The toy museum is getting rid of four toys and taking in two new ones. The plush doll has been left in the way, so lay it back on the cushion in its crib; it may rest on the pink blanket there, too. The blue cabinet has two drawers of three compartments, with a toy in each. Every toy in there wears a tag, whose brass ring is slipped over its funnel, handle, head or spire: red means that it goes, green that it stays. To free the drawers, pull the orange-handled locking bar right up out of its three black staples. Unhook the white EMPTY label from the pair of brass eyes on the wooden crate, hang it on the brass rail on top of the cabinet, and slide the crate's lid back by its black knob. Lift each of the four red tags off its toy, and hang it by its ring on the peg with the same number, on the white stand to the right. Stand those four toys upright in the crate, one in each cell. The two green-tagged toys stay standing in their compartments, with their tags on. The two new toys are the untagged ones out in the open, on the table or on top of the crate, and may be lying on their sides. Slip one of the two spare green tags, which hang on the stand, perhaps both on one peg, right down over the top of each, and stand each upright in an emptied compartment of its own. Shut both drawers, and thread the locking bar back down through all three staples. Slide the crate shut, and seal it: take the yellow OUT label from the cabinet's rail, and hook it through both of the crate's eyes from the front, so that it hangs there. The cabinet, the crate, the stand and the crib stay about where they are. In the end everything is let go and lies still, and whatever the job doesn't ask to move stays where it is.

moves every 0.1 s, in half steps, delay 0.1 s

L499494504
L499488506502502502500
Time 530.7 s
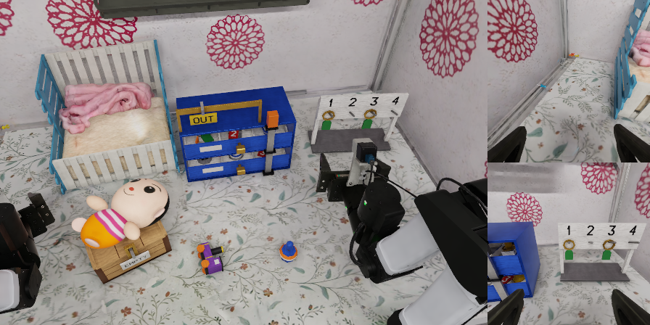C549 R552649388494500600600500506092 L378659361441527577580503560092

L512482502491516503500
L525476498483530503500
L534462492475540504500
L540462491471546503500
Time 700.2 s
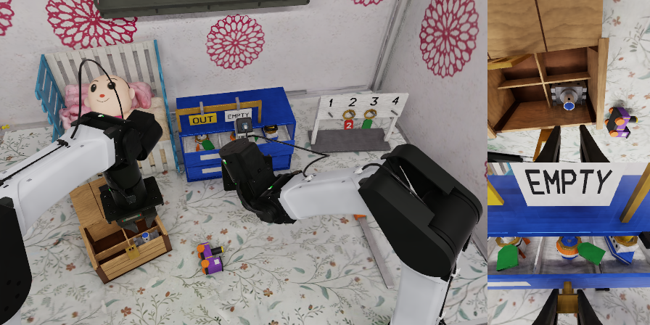C549 R497658395486543589599499516020 L448665351499600498590502544021

R498500522
R498500522
R498500522
R498500522
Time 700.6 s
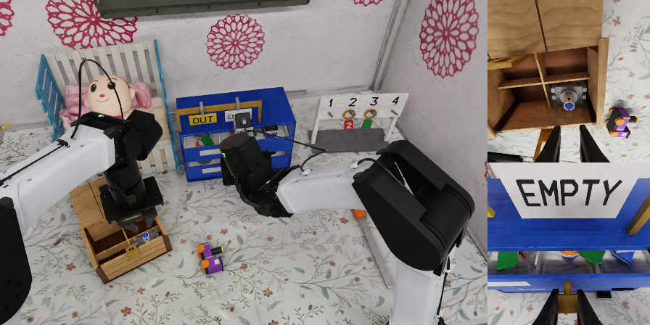C549 R496658398486543589599499516020 L448665351499600498590502544021

R499500516
R500500512
R501500506
R501500506
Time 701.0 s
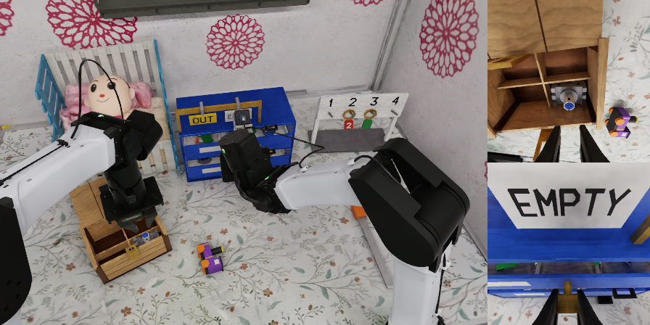C549 R496658400486543589599499516020 L448665351499600498590502544021

R501500504
R501500506
R501500504
R501500504
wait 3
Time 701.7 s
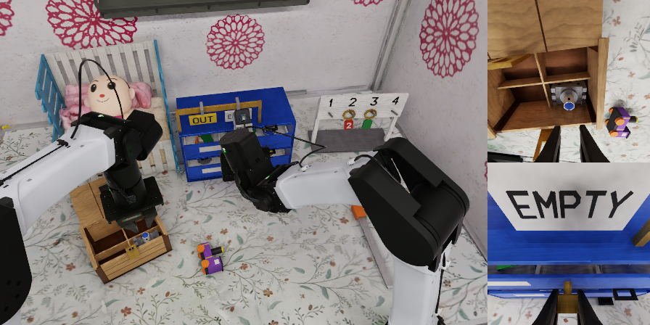C549 R496658400485543589599499517020 L448665351499600498590502544021

R502500502502500500517
R502500502502500500517
R502500500502502500512
R494504491
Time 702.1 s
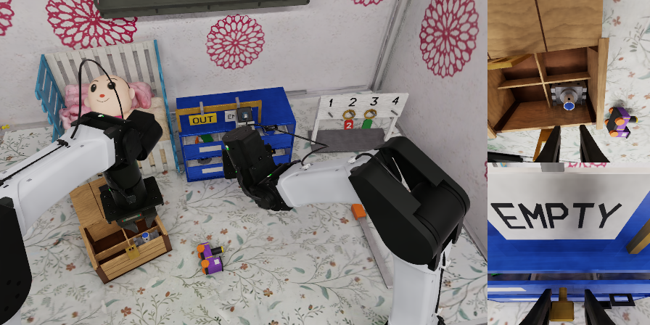C549 R497657402485542590599499516036 L448665351499600498590502544021

R494506489
R494506489
R493500460498492500500
R492496430496484497500
R497492414494480497500
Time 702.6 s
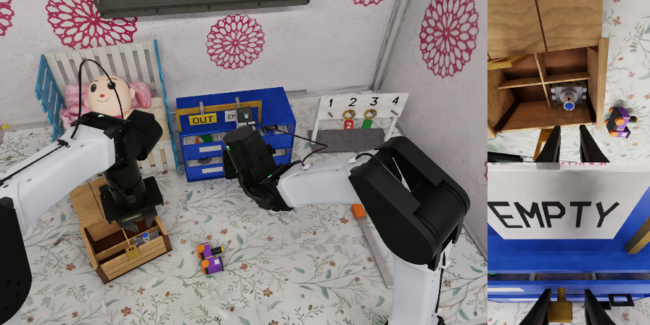C549 R497658401485542589598499517036 L448665351499600498590502544021

R496478422500470500500
R499476439502462502500
R498496443500454500500
R490506443500448500500
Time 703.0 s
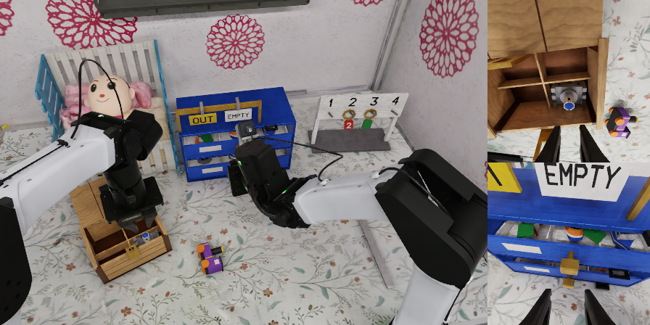C549 R498658389470544585594497534036 L448665351499600498590502544021

R486506443500444500500
R480502442500440500500
R478500439502438500500
R478498439502438502500
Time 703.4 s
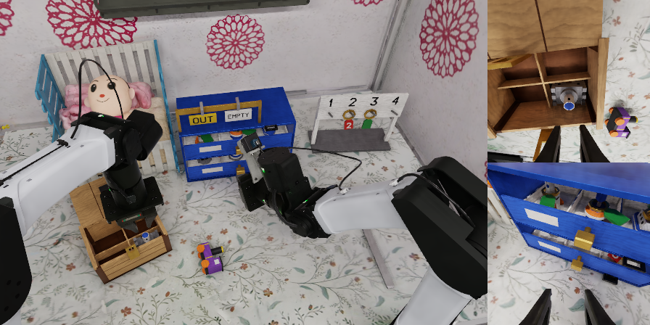C549 R499662384454547575584496554036 L448665351499600498590502544021

R482508432498438500500
R484516428494438497500
R485524426492438497500
R487534423489436494500
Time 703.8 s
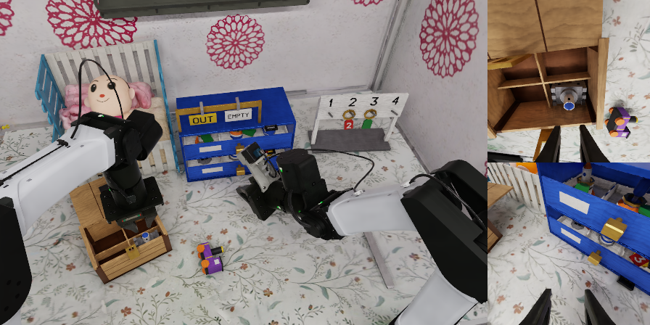C549 R498665378436549560566495575036 L448665351499600498590502544021

R485526426491436496500
R482518430492436497500
R484522428491438496500
R484524428491438496500
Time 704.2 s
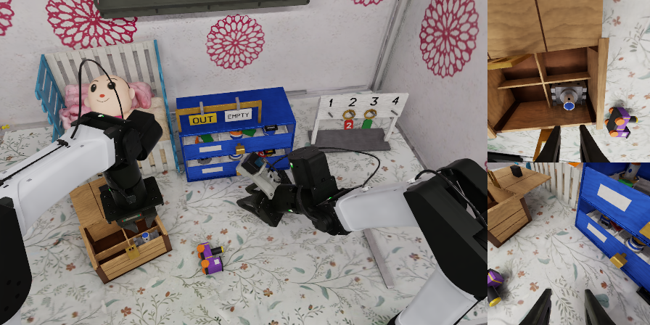C549 R497667372423550540543495590036 L448665351499600498590502544021

R489526427489438496500
R491528423487438494500
R496526422487438494500
R496526418485438493500
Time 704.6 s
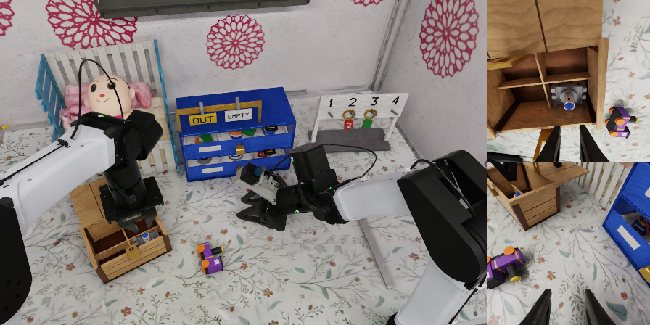C549 R496670366416552518517494598036 L448665351499600498590502544021

R501526417485438495500
R503528415483438495500
R499526414485438495500
R493520413485440495500
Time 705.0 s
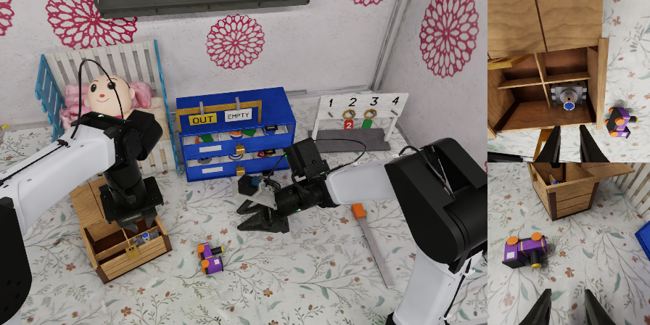C549 R495674359417554492486493599036 L448665351499600498590502544021

R496512422485454495500
R494512432483472495500
R491514435481484495500
R488516443478492496500
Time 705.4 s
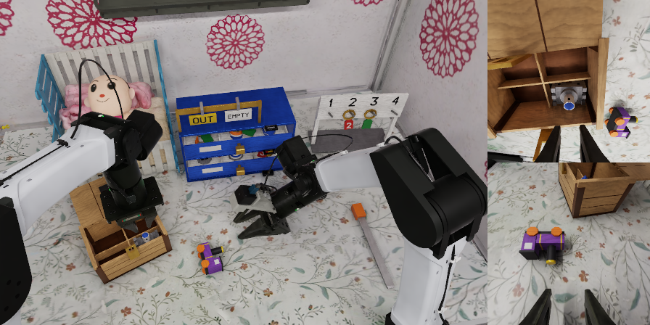C549 R494675356419556480471492595036 L448665351499600498590502544021

R489518449478494496500
R490518456480496497500
R487516459480496497500
R483512458482496499500
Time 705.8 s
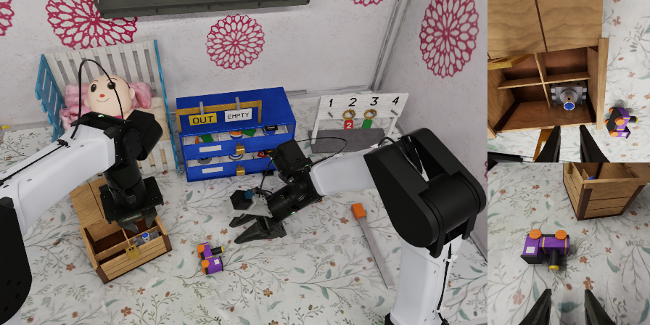C549 R492677355419555479469491595036 L448665351499600498590502544021

R487512459482496497500
R493510460480498497500
R499510461480498497500
R501510460479498494500
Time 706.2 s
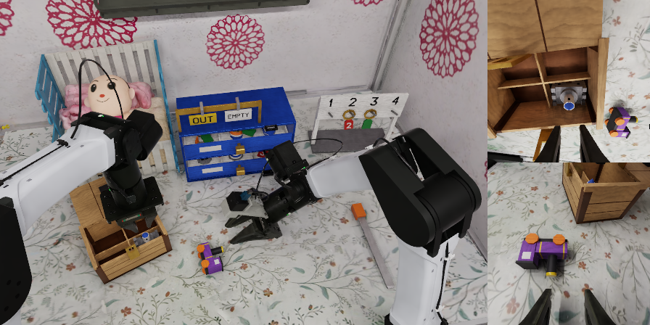C549 R491677355419555479469490595036 L448665351499600498590502544021

R501510458479498494500
R501510458479496494500
R503508462481496495500
R503504474487498496500
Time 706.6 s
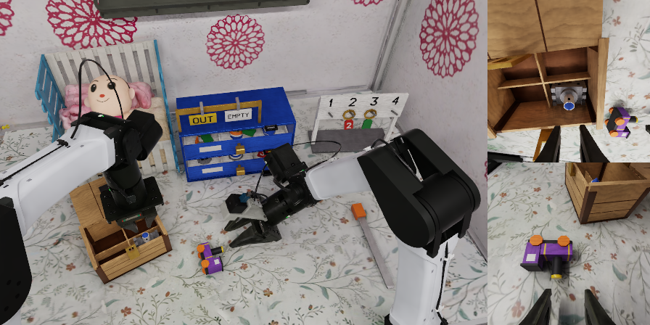C549 R490678352420555476468495595036 L448665351499600498590502544021

R505502485490500498500
R504502491
hold
hold
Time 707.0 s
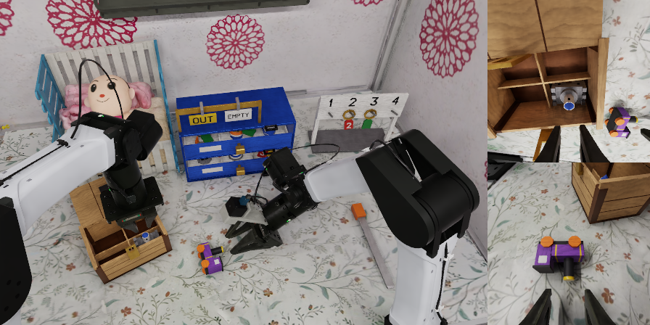C549 R491679349420554473468500595036 L448665351499600498590502544021

R499498504
R499498504
R499498504
hold
R499498504
R499498504
hold
hold
hold
R499498504
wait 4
R500500500500500498487
R500500500499500496487
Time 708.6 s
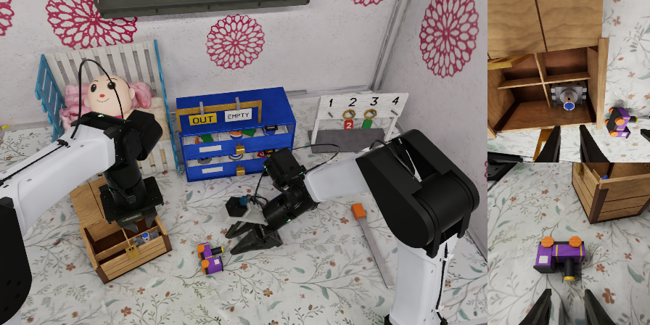C549 R491678349420554473468500595030 L448665351499600498590502544021

R490506500504500487492
R480510498508500477500
R482512499508500479500
R484518497505502483500
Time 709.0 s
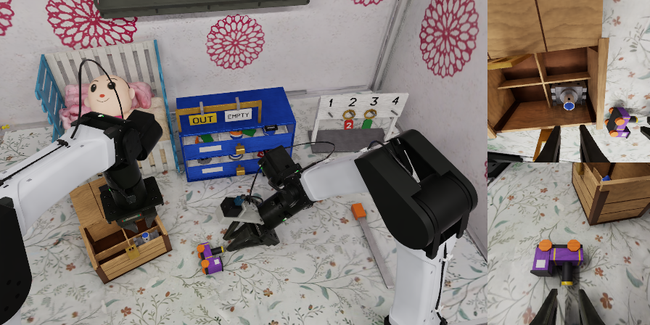C549 R489678349423557473466499594023 L448665351499600498590502544021

R491522503502504488500
R487522502502504490500
R486522501503502492500
R486520501503502494500
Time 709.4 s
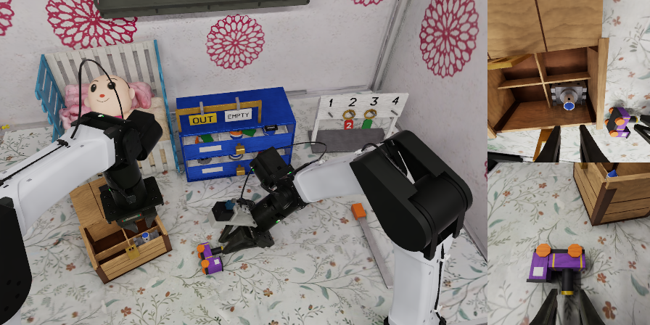C549 R486680348425561474466499594023 L448665351499600498590502544021

R486518500
R486520498501502496500
R490518498
R496518499499502494500
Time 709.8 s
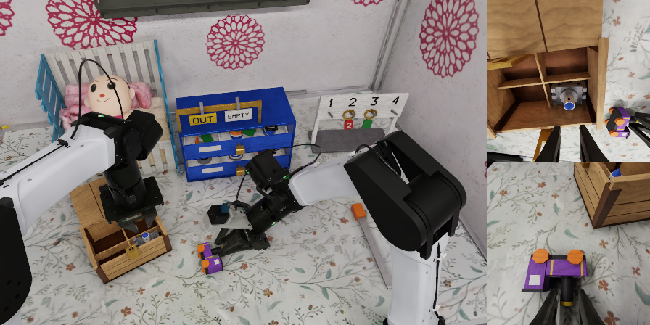C549 R485681348425561474465498594023 L448665351499600498590502544021

R498514502499504494500
R498512502501502494500
R498512502
R498512502
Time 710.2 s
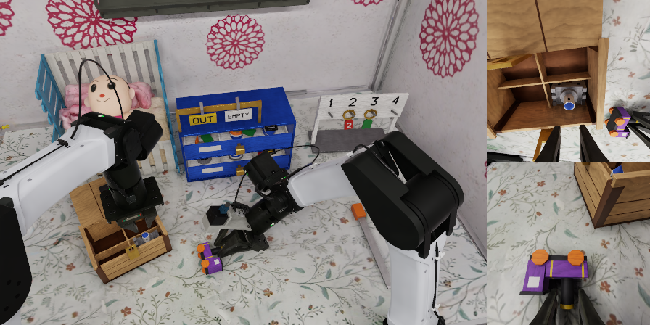C549 R484682347426562474466499594023 L448665351499600498590502544021

R500508502
R500504502
hold
hold
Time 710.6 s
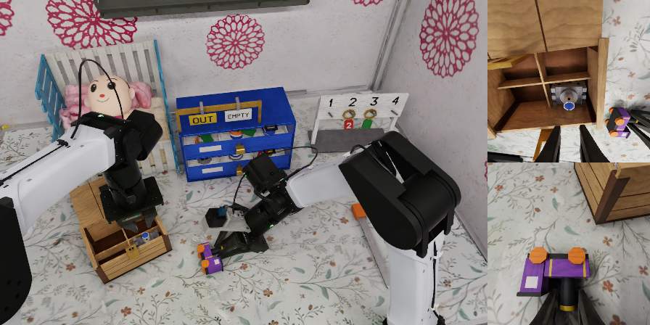C549 R484683348427563474466499594023 L448665351499600498590502544021

hold
hold
R498498500500500502477
R500498500500500502477
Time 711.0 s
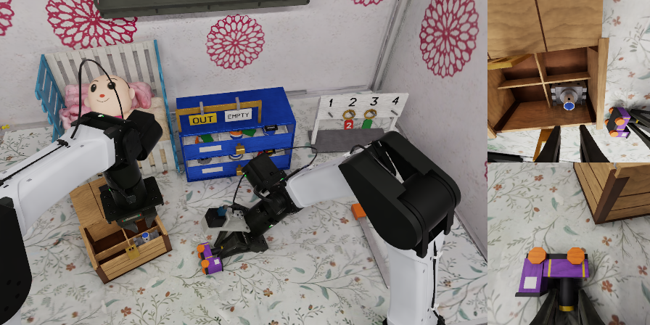C549 R484683348427563475466499594018 L448665351499600498590502544021

R500498500500500502488
R500500500500500502488
R500500498500500500488
R502490498502500502490
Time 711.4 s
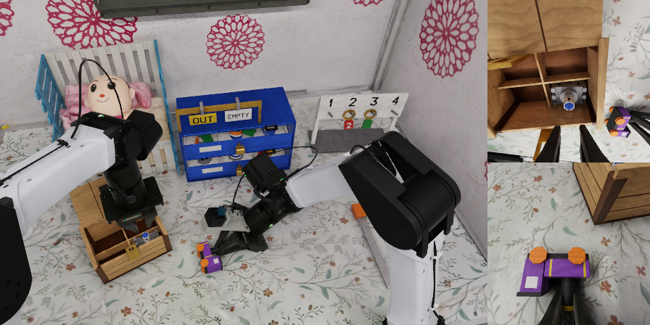C549 R484683348427563475467498594013 L448665351499600498590502544021

R504482499502498502490
R518464499505498495490
R533448498506498487490
R547436498515496474490
R556434496521494463490
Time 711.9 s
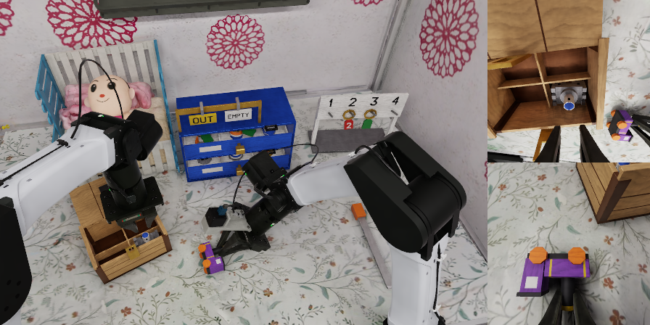C549 R486679347430567475465498594013 L448665351499600498590502544021

R568448496523494453490
R580462494520496447490
R587472491520496443490
R589474489520494443490
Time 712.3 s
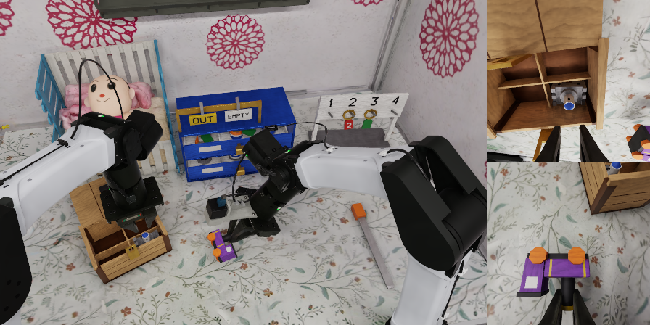C549 R494671350445582484464494593013 L448665351499600498590502544021

R587472491520494443490
R587472493522494443490
R586472495522492443490
R589472493522492443490
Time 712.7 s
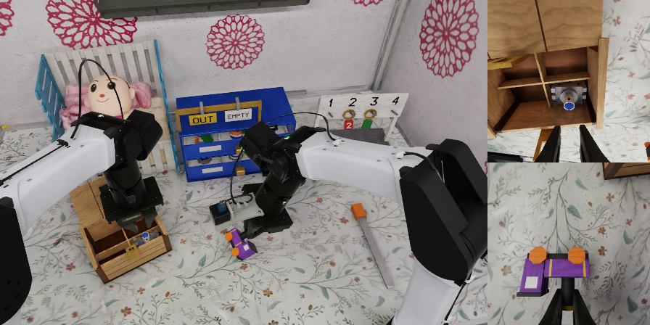C549 R503669349468594492460495591013 L448665351499600498590502544021

R590472496522496443490
R592472496522498443490
R594470498525498441490
R593468500525498441490
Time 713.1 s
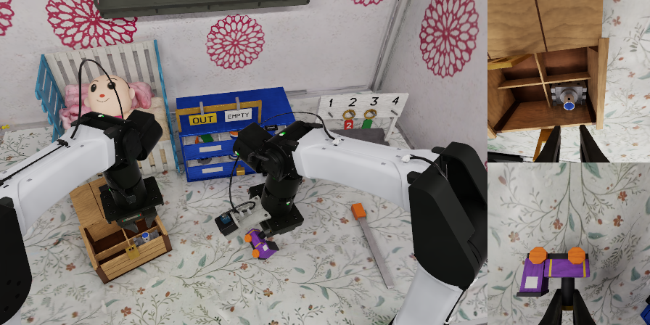C549 R511667349490600500456496590013 L448665351499600498590502544021

R598474497525496441490
R605478494523496439490
R607476495523496439490
R609476495523496439490
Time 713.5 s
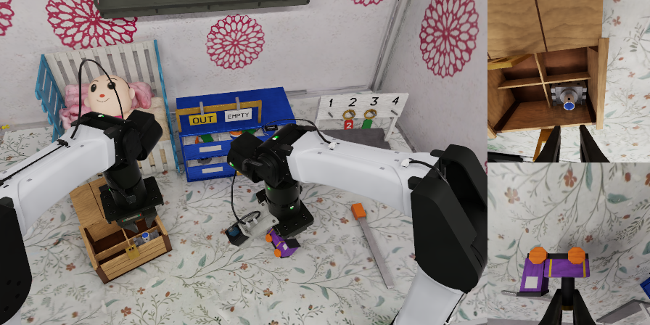C549 R522666350518598512453498588013 L448665351499600498590502544021

R608474499523496439490
R608470501525494439490
R604470500527494442490
R597470501524494445490
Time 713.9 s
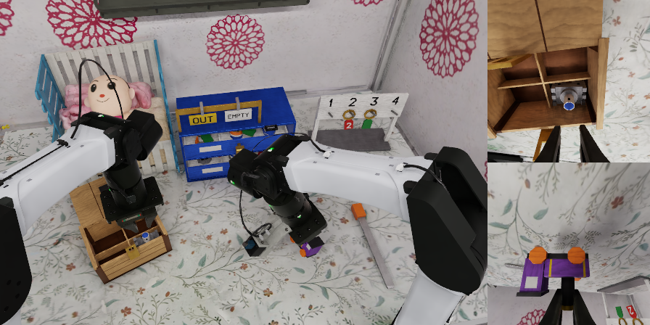C549 R532666350538590521451500587013 L448665351499600498590502544021

R577470499520494457490
R555482502513496470490
R538492501508496479490
R529500499503496484490
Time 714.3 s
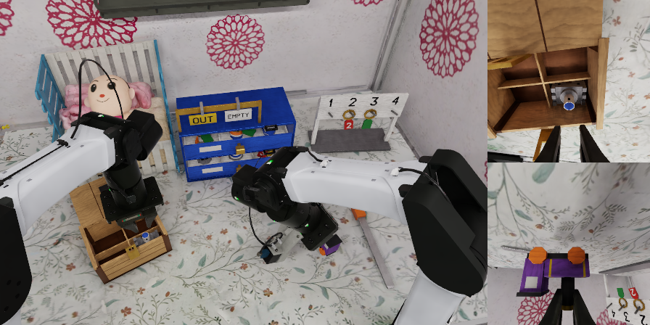C549 R540665351551581529450501587013 L448665351499600498590502544021

R522504500502496486490
R520504500502498488490
R518506501502498488490
R518510503502498488490
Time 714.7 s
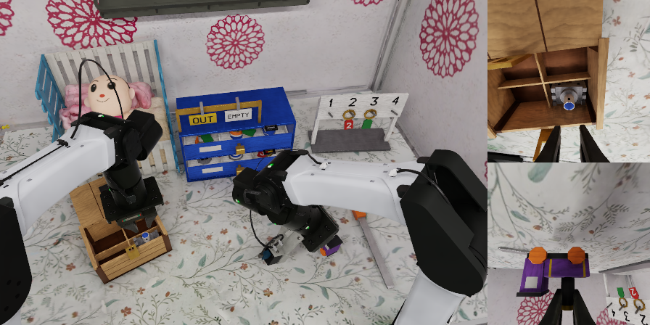C549 R540667351551581530450499587012 L448665351499600498590502544021

R516512503502496488490
R518506501500496488490
R520500500500498486490
R521496498500498486490
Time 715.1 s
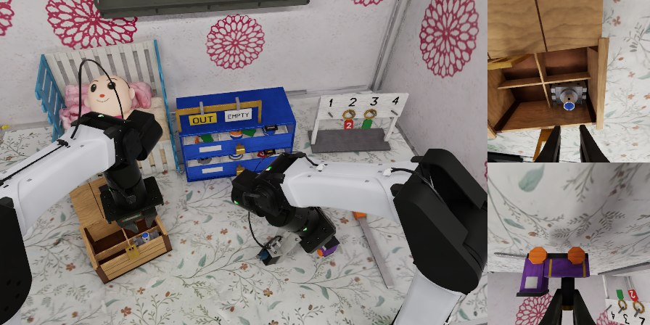C549 R539669352550581531450498587013 L448665351499600498590502544021

R523496498500498486490
R523494498500496486490
R523492496500496486490
R521494496498498487490
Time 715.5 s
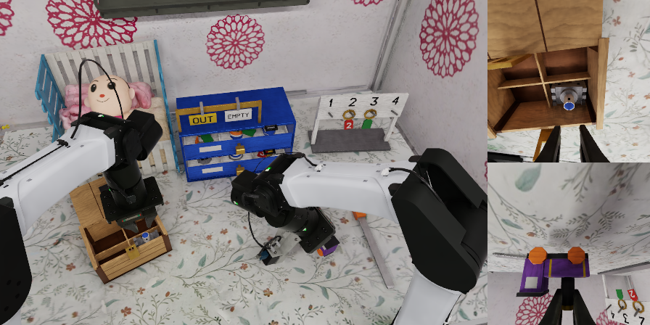C549 R540669352552580531450498587013 L448665351499600498590502544021

R517494495498498489490
R513496494497498493490
R509498495
R505498495
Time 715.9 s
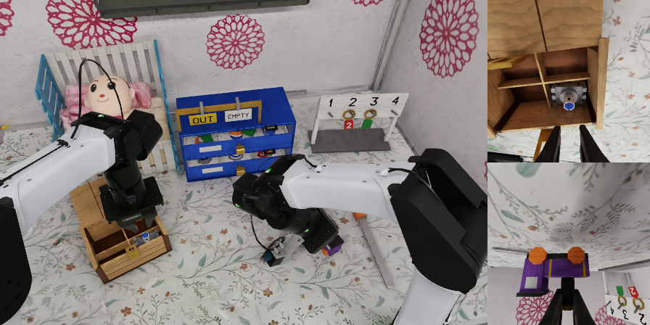C549 R541668352554578532450500586013 L448665351499600498590502544021

hold
hold
hold
hold
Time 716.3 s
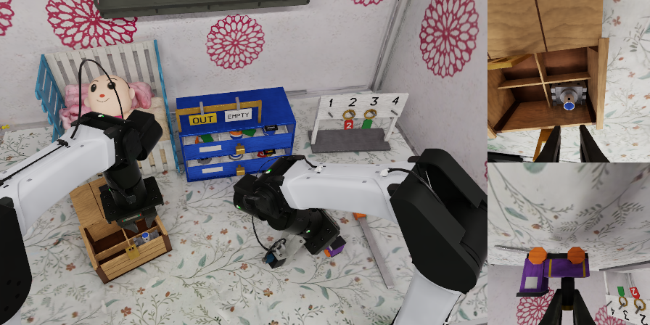C549 R542668352555577531449501586013 L448665351499600498590502544021

R498510502502498502490
R495520503504496503490
R495528503506494503490
R490526508508496503490
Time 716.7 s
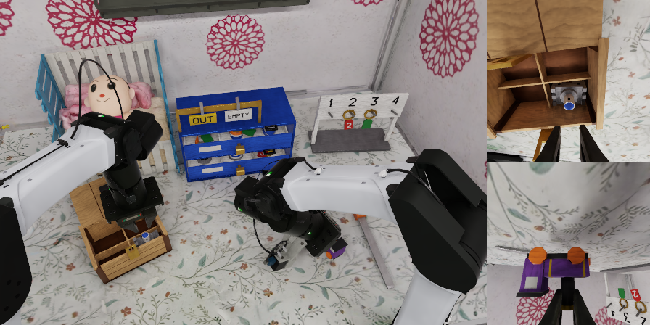C549 R543670351556577531448503586013 L448665351499600498590502544021

R486522512507496505490
R486520512507498505490
R488524508505498505490
R493526507
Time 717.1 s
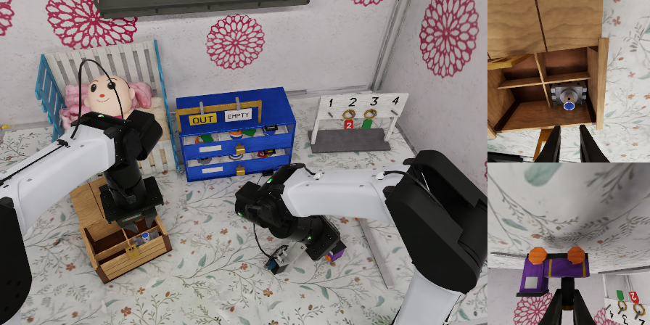C549 R543672351554577533447501585013 L448665351499600498590502544021

R493524507502500502490
R490518508
R490514508
R491510506
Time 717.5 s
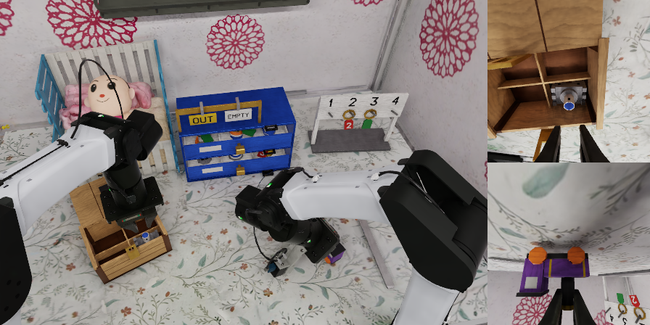C549 R543675351555577533447501585013 L448665351499600498590502544021

R493508507
R493508507
R493508507
R493506505
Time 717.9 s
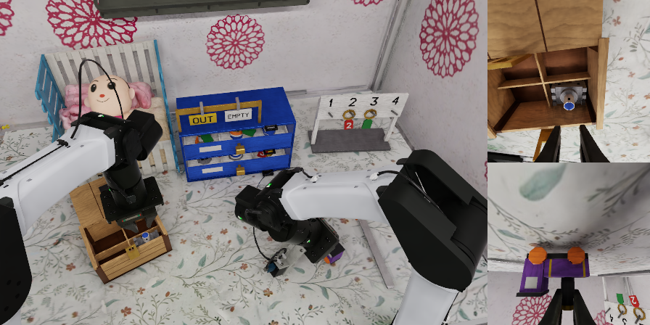C549 R542675351554577533447501585013 L448665351499600498590502544021

R495504503
R497502504
hold
hold
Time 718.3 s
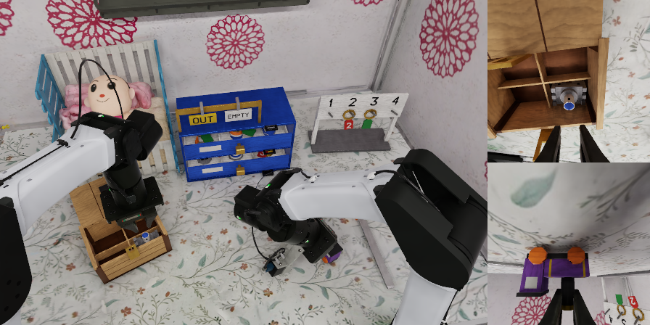C549 R542676352554577534447500585013 L448665351499600498590502544021

hold
hold
R500498500500500500514
R500498500500500500511
R500498500500500500509
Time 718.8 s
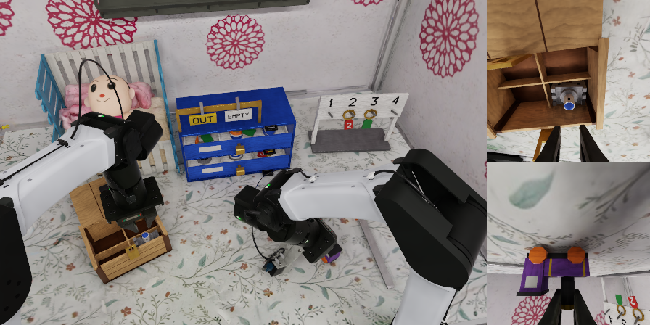C549 R541676352554577534447500585023 L448665351499600498590502544021

hold
hold
hold
R477470490503504509500
R453442481505510517500
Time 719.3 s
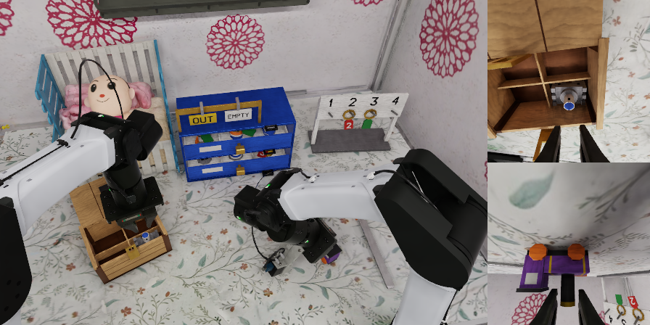C549 R541676352554577534447500585023 L448665351499600498590502544021

R445442492511518530523
R455460502515526539523
R477486504515532543513
R480500509514534545500
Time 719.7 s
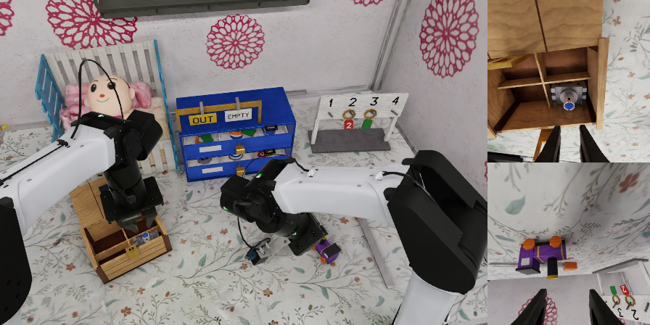C549 R533669353546581536452488587045 L448665351499600498590502544021

R471504517518532550500
R466506522519530552500
R459504523521530554500
R457500527522530557500
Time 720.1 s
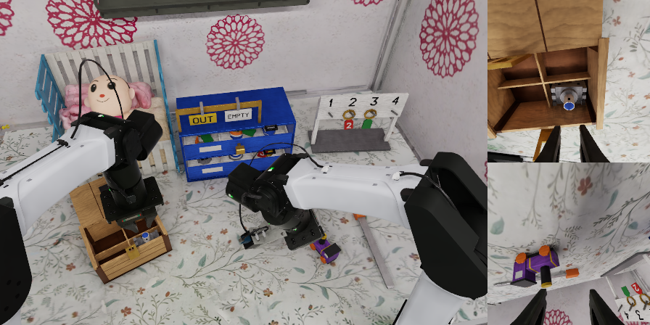C549 R530669356534586537471472591046 L448665351499600498590502544021

R456498529522530557500
R456498531522530557500
R454496532522530557500
R451494534522528559500
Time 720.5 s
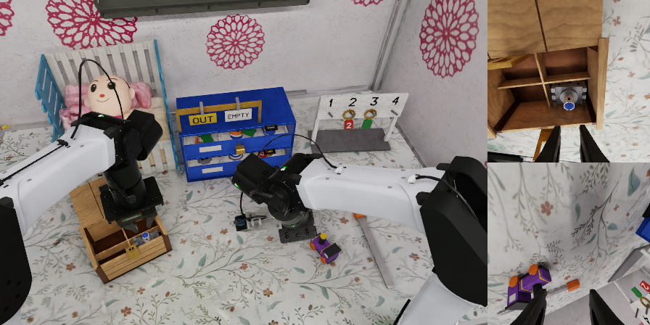C549 R527670359522588541488460591046 L448665351499600498590502544021

R451492534524528559500
R451488536526528559500
R449486538526530561500
R448484542526530561500
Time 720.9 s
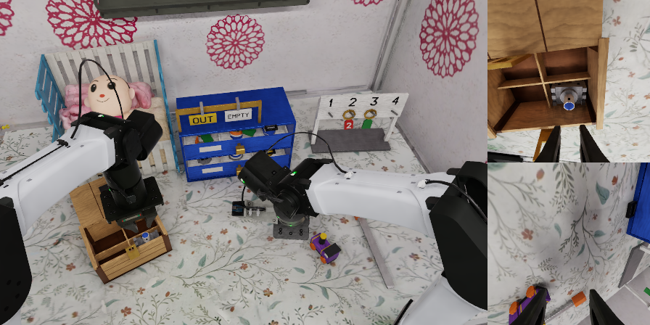C549 R523671362510588547508452587046 L448665351499600498590502544021

R448482542528530562500
R448480542527528564500
R448476544529528564500
R447470545529528564500
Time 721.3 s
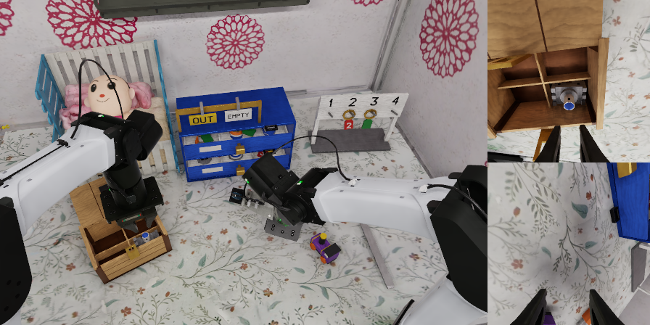C549 R519673366498583555532448579046 L448665351499600498590502544021

R445474545530528562500
R446480543530528560500
R446480543530528560500
R446478543530530560500
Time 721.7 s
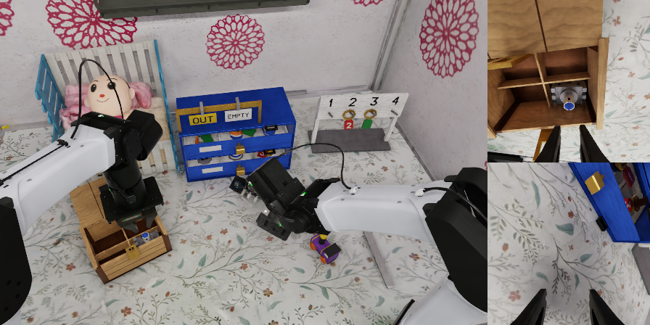C549 R515673370491577563551449570046 L448665351499600498590502544021

R448476544530530560500
R448474542532530562500
R450472542532530562500
R450470542532530562500
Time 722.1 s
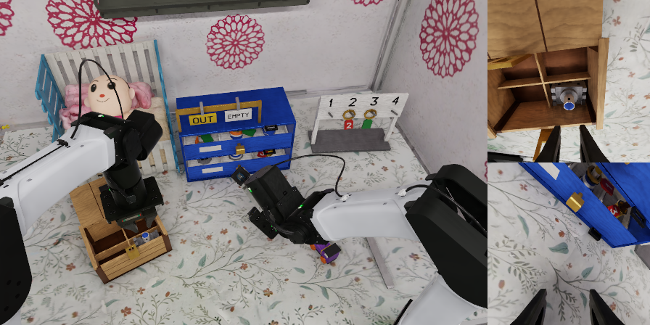C549 R511674374485568572569455556046 L448665351499600498590502544021

R450466542533528565500
R452464540533528565500
R457462539533530565500
R457460539533530565500
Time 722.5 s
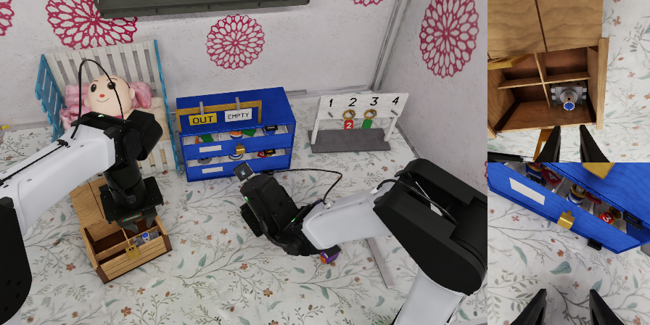C549 R506675379483555582586467540046 L448665351499600498590502544021

R454450541535528567500
R452444544534528569500
R452446540535528567500
R448450540533526567500
